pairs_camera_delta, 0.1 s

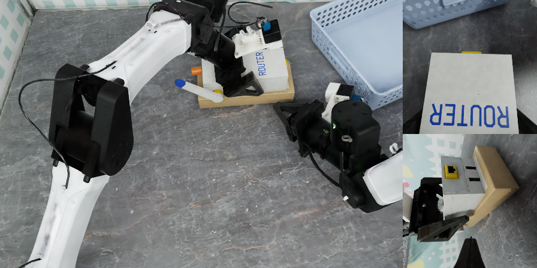R 155 -51 747, -53 -51 68, 34 60 72, 0. L 108 -129 799, 69 29 66, 8 88 -47, 91. Camera 713, -9 -47 -88

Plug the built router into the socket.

R: position x=+0 y=+0 z=+0 | L: position x=-1 y=-9 z=-13 rotation rx=+0.2 ry=+3.1 rz=-1.6 grip=+1
